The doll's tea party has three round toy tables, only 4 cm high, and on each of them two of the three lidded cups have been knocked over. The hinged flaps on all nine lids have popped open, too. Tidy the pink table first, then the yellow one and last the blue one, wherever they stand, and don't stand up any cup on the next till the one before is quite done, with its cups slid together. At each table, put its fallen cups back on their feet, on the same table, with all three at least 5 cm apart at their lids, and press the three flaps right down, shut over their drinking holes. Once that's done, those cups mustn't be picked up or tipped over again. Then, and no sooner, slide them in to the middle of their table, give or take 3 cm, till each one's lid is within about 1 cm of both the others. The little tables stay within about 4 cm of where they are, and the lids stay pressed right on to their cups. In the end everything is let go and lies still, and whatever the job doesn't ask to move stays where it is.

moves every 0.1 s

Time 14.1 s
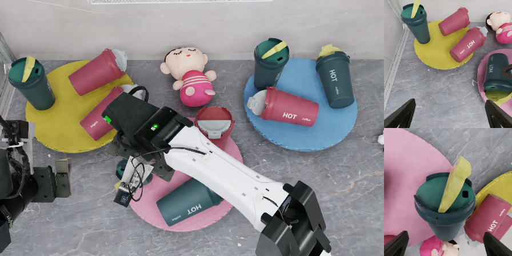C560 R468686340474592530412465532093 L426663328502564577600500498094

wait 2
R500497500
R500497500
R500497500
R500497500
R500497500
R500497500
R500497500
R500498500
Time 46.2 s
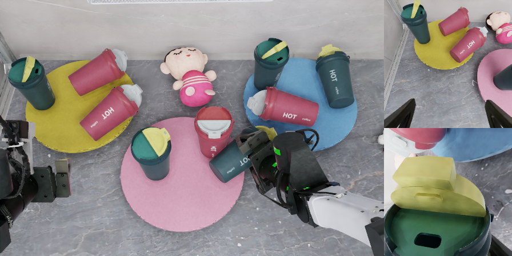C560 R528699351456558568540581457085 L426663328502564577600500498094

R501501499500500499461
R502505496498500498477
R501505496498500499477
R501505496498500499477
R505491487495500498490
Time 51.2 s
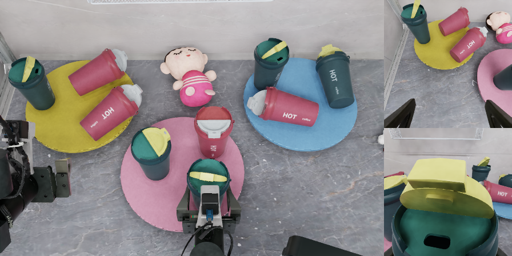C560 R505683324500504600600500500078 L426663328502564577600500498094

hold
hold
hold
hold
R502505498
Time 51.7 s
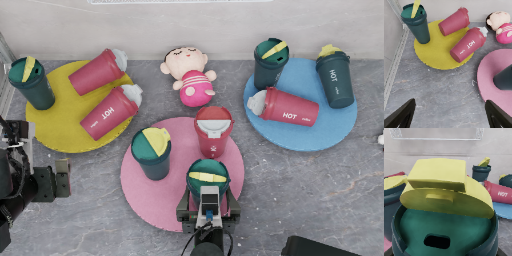C560 R505683324500504600600500500078 L426663328502564577600500498094

R503509495500500501490
R502513494
R502514494499499500490
R503510496
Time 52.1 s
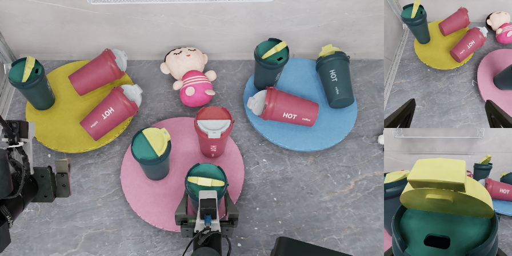C560 R504685323499503600600500501078 L426663328502564577600500498094

R504507498
R504507498
R505507498
R504507498
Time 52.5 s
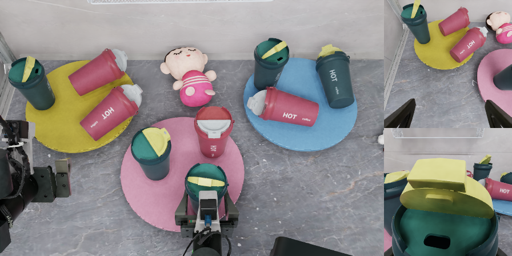C560 R504685323499503600600501501078 L426663328502564577600500498094

R504507498
R504506498499500498516
R503506498499500498517
R502506499499500497514
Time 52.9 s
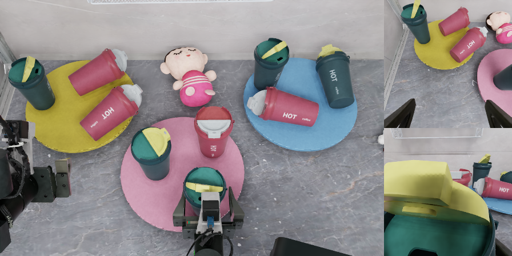C560 R505686322499503600600501501092 L426663328502564577600500498094

R502505500
R501504500
R501503500
R502501485499501498500
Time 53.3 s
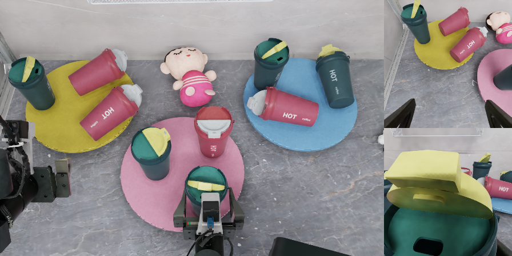C560 R505687322499504600600500501093 L426663328502564577600500498094

R504501470498501498500
R505500462498501497500
R506490464496498501500
R507483470495495504500
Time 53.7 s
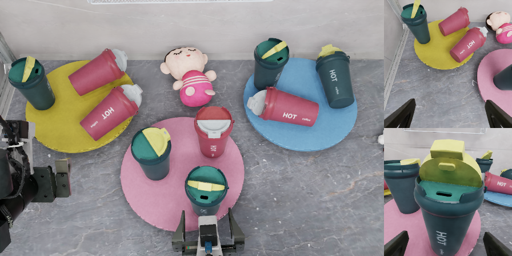C560 R504687310494507600600498506093 L426663328502564577600500498094

R509475476492490505500
R508474481490487504500
R506470490487485502500
R503469496486485501500
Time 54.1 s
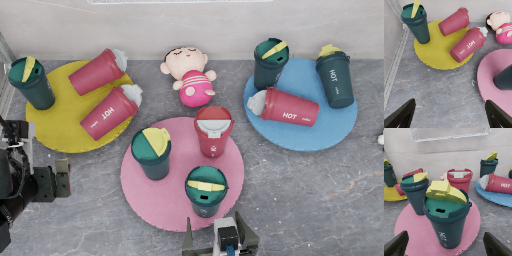C560 R507675304482513597598509517093 L426663328502564577600500498094

R503475499484484495500
R502479501482483491500
R502481503481483487500
R503482503480482485500
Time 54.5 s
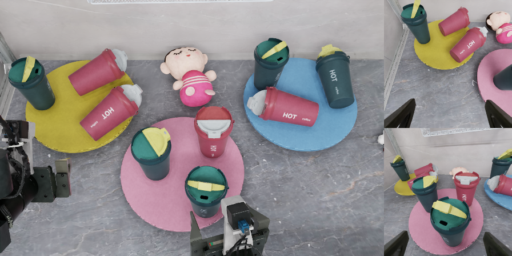C560 R508665306469527591595510529093 L426663328502564577600500498094

R503486505478483483500
R503490505476483481500
R501494507476483480500
R500497508476483479500
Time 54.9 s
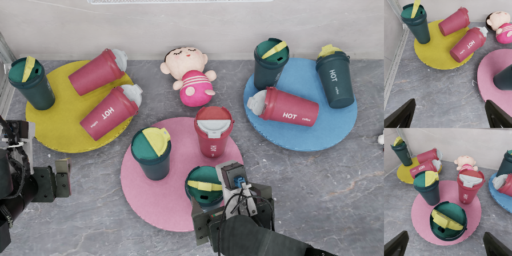C560 R508658311464549580592506538093 L426663328502564577600500498094

R498502510476484479485
R498503511475485481485
R496502512479487485470
R496501512483489489478
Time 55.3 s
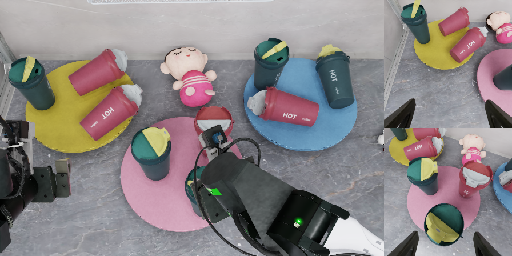C560 R506658319468571563589500545063 L426663328502564577600500498094

R497500509487491492488
R497498508490493494500
R497496507493495497460
R498496506495496498460
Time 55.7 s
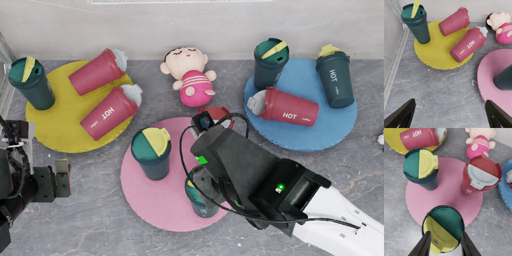C560 R505661322470579554587500549028 L426663328502564577600500498094

R499497505497497499462
R499496506498498499482
R498495507499498500495
R497494509
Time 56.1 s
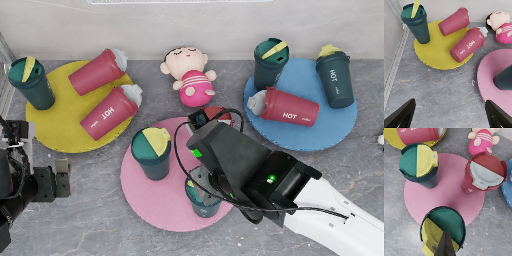C560 R504663324472582550587500549000 L426663328502564577600500498094

R498493508500499501500
R498491506
R499489505
R500488504
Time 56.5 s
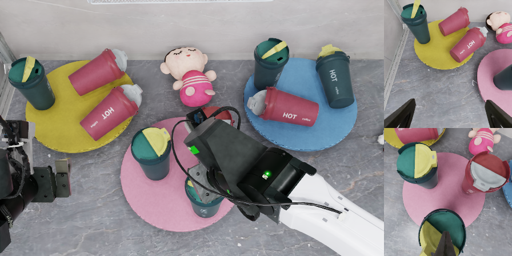C560 R503664325472582550587500549000 L426663328502564577600500498094

R500488503
R500488503
R500490503
R501494501
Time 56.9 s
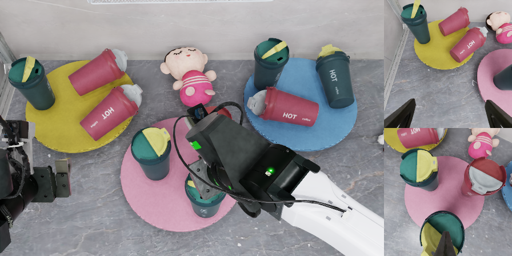C560 R503662326471581550587501549000 L426663328502564577600500498094

R501497500
hold
hold
hold
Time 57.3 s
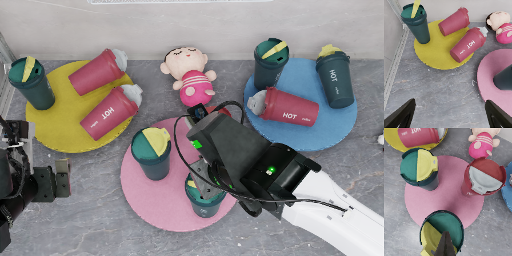C560 R503661325471582550587500550000 L426663328502564577600500498094

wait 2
R500501494502501502500
R500503489504502504500
R500509484504503504500
R499513483503503503500
R495513485503503503500
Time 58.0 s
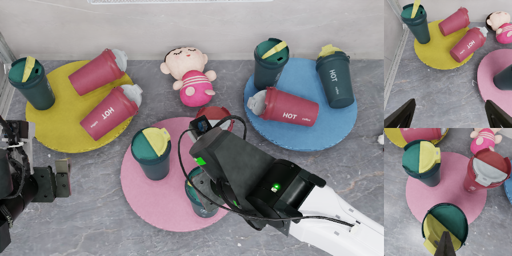C560 R504664321470581551586501550000 L426663328502564577600500498094

R495515487503503503500
R497518488502502502500
R498519488502502502500
R500519492502502502500
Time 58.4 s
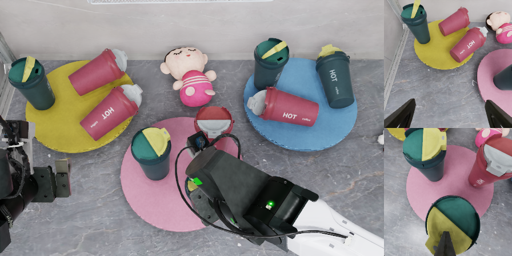C560 R503670317469581551586501551000 L426663328502564577600500498094

R502518493502502501500
R502515495502502501500
R502511496502502501500
R506513492499502498500
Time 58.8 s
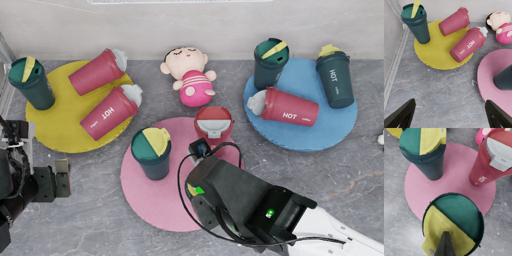C560 R503673316469579552586501550000 L426663328502564577600500498094

R510516489497502495500
R500498494498498497500
R490481500499495499500
R496471496502489504500
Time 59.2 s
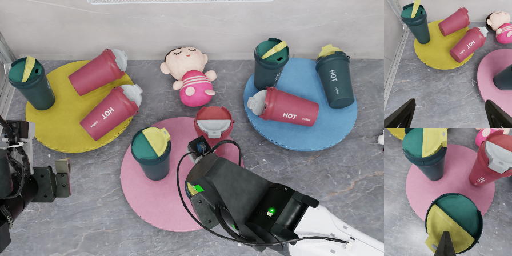C560 R502669316467579552585501552000 L426663328502564577600500498094

R503469491506485509500
R520486482508481511500
R527493479511480514500
R523504480514479515514
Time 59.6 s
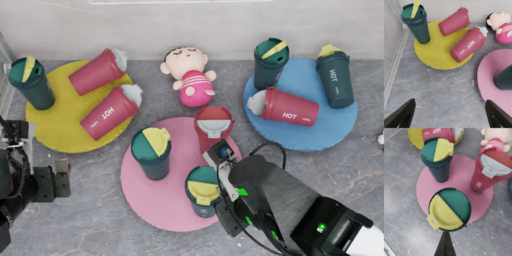C560 R511664312452571552577505564001 L426663328502564577600500498094

R515510483516477516513
R507518486517476516532
R503521489518476517522
R497521492519477518525
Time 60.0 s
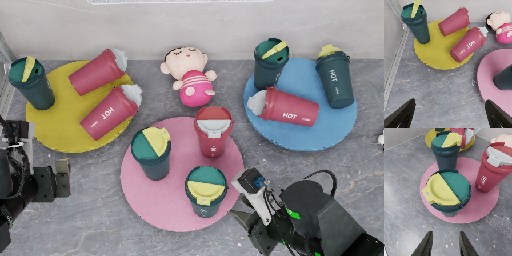C560 R518673307436558550564506576037 L426663328502564577600500498094

R494519495520477519514
R494519500521479518508
R496519504522481518500
R495513504520483516500
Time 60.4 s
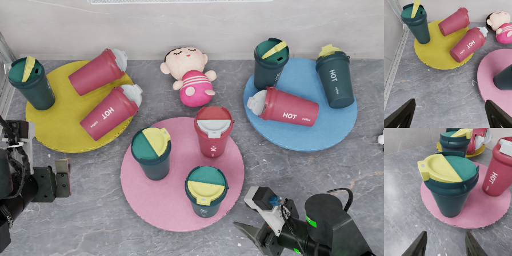C560 R521687308423544546552504585048 L426663328502564577600500498094

R496509503514487512500
R496503502510490509500
R497502502508493506500
R500510499503495503500
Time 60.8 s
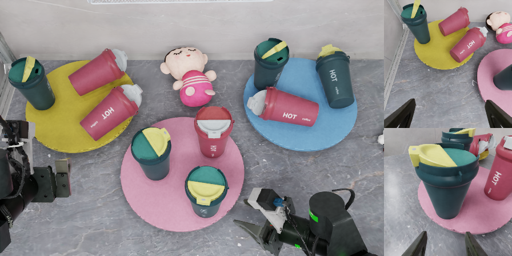C560 R521691311418537543547502588048 L426663328502564577600500498094

R501514496500497502500
R502513495
R502512495499498501500
R498504499502498501500
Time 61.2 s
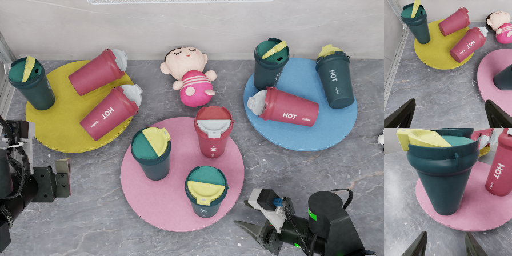C560 R522695312417537542546503589048 L426663328502564577600500498094

R494497503504498501500
R494496502504498502500
R495495502504498502500
R497496500503499501500
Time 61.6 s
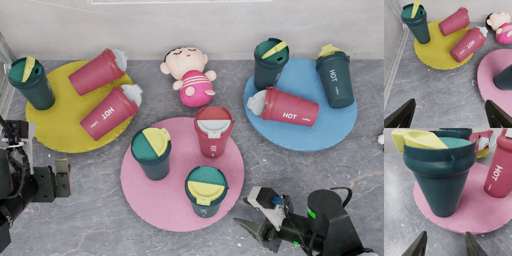C560 R521694313417536543546502589048 L426663328502564577600500498094

R497497499
R497498498
R497498498
R498498498
R498499498
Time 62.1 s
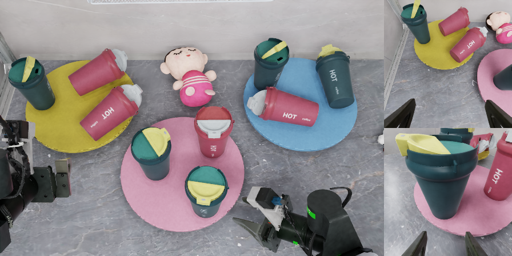C560 R521694313417535543546500589048 L426663328502564577600500498094

hold
hold
R501502499
R502502499
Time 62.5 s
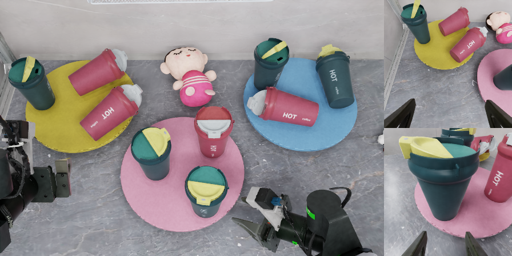C560 R520693313416535542545500589048 L426663328502564577600500498094

R502503499
R502503499
R501503499
R501502499
R501502499
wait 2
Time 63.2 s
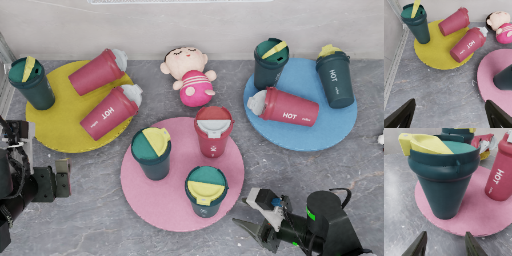C560 R521694313417535543545500589048 L426663328502564577600500498094

hold
hold
R489503508499501501500
R478505515498502501500
R469507516
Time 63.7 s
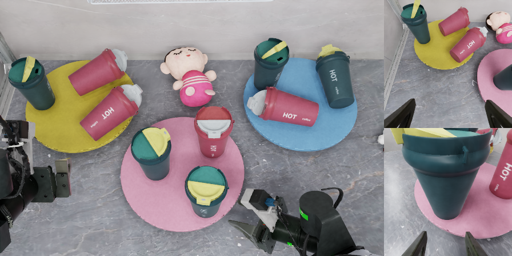C560 R517698313417538541545502589048 L426663328502564577600500498094

R467501518500501502500
R472495521502502503500
R476494524502502503500
R478494524502502502500
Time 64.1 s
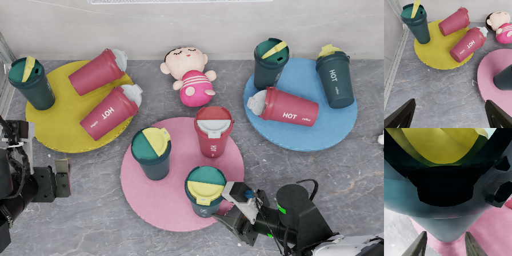C560 R509699318417538540545503589048 L426663328502564577600500498094

R478495523
R478496522
R478497522
R480496519501500501500
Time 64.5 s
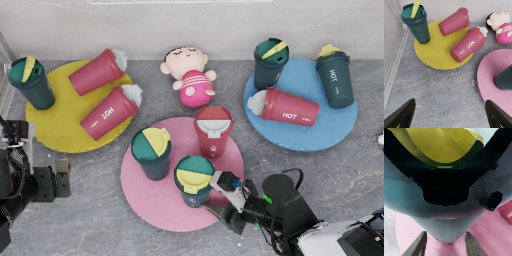C560 R504699324417537541545501589048 L426663328502564577600500498094

R483494517502500502500
R487493512
R489492509
R492493507
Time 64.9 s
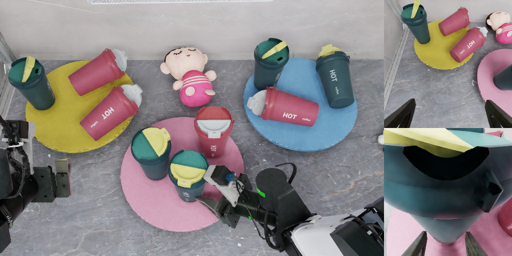C560 R501698326417536542545500589048 L426663328502564577600500498094

R493494506
R494495505
R494495505
R494495505
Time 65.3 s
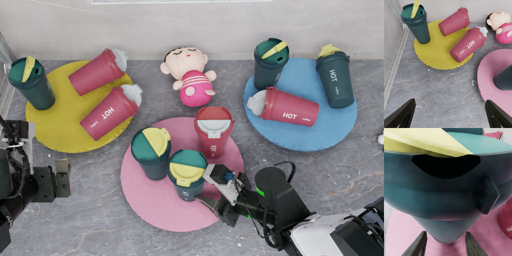C560 R501697327417536542545500589048 L426663328502564577600500498094

R495496504
R497498502
hold
R508503488499496499500
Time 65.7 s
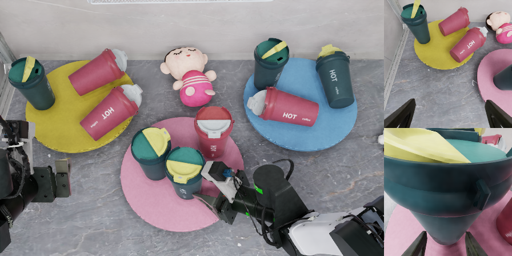C560 R500697328416535542545500589048 L426663328502564577600500498094

R518505476498492498500
R522506471497490497500
R530497480498488497500
R534487496500487498500
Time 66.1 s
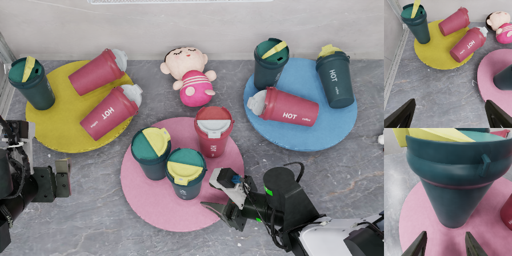C560 R505697324414537536539502592048 L426663328502564577600500498094

R530487500501488499500
R526490507500486499500
R523495510498483500500
R522498512497482500500
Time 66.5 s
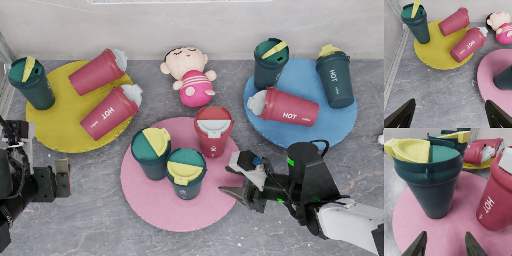C560 R514691332412536530532499595048 L426663328502564577600500498094

R526501515496483501500
R524504511495482502500
R522501510496483503500
R520498513498485504500
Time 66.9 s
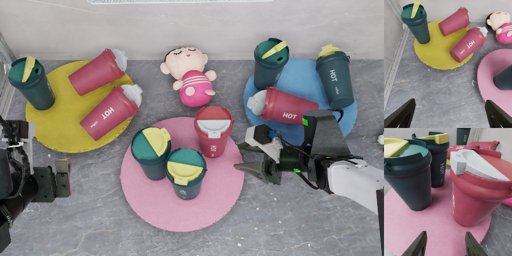C560 R522690344409536521521497598048 L426663328502564577600500498094

R517495515499487505500
R516494518499488505500
R513496511498490505500
R510496510498493504500
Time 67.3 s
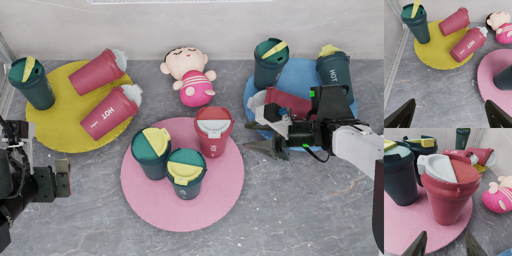C560 R526687355407534515513493599048 L426663328502564577600500498094

R506497507497495503500
R504497508497496503500
R503505501495497502500
R503513492493498502500
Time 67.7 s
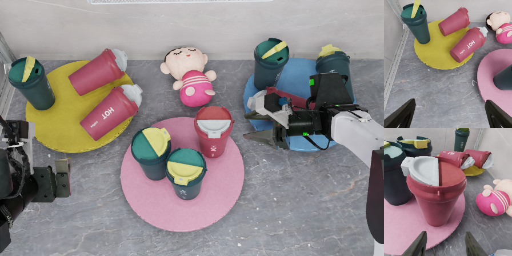C560 R526686360407534513511490599048 L426663328502564577600500498094

R502518487491498502500
R502518487492498502500
R502518486492498502500
R501517486492498502500
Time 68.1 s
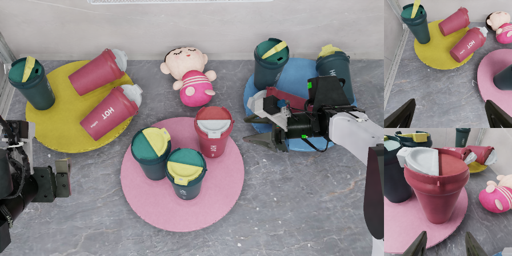C560 R526689359407535512510493599048 L426663328502564577600500498094

R501516486492498501500
R501517485492499501500
R502517486492499501500
R502515486493499501500
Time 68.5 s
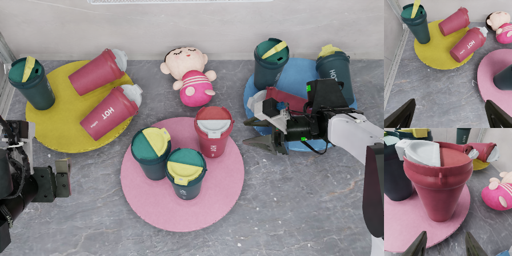C560 R526691359407536511510495599048 L426663328502564577600500498094

R502512488494499501500
R502510488494499501500
R502510488495499501500
R502510488495499501500
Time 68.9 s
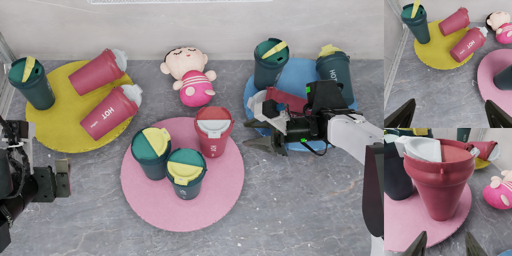C560 R527693358407536511510497599048 L426663328502564577600500498094

R502508490495499502500
R501504494497499502500
R500500496
R500499497
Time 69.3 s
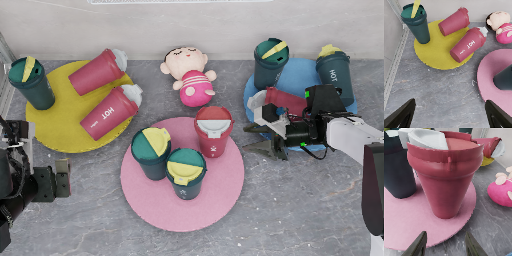C560 R526694356407535509510499600048 L426663328502564577600500498094

R500498498
R500498499
hold
hold
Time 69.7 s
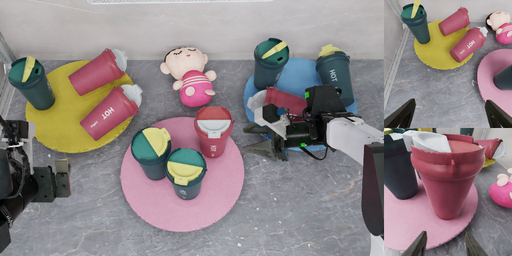C560 R526694356406534508509500600048 L426663328502564577600500498094

hold
hold
R487502504499502500500
R475503508498503500500
R468505509498503500500
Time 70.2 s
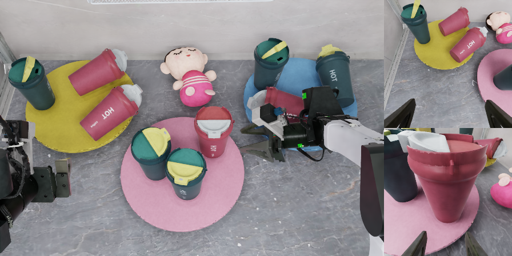C560 R523695356406533508509502600048 L426663328502564577600500498094

R465505509
R470496508503503499500
R475487506506505499500
R477486504506505499500
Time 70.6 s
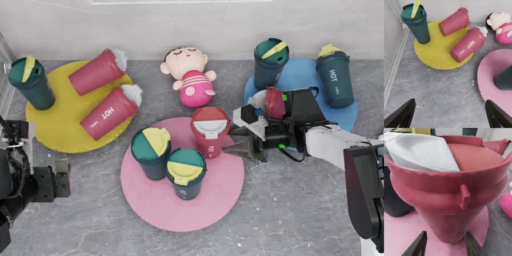C560 R514696355406533507509503600048 L426663328502564577600500498094

R474484502506504499500
R473482501506503499500
R473482500506503500500
R477483500506503500500
